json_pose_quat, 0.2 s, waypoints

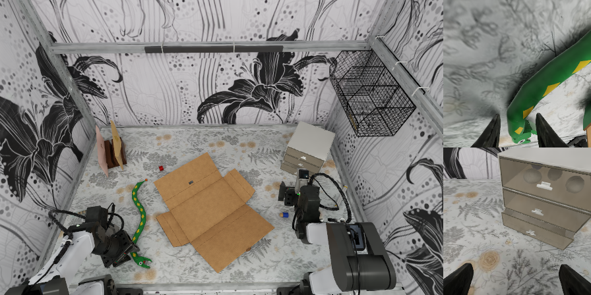R 369 -322 83, 91 -8 -40, -8 -100 2, 92. L 144 269 21, 10 -37 -93, 61 -72 34, 40. Camera -117 -38 910, 63 0 -78, -1 -100 0
{"right": {"position": [0.369, -0.322, 0.083], "rotation": [0.032, 0.837, -0.027, 0.546], "gripper": 0.092}, "left": {"position": [0.144, 0.269, 0.021], "rotation": [0.192, 0.926, 0.324, -0.016], "gripper": 0.040}}

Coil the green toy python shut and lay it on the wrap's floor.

{"left": {"position": [0.141, 0.268, 0.016], "rotation": [0.190, 0.927, 0.322, -0.021]}}
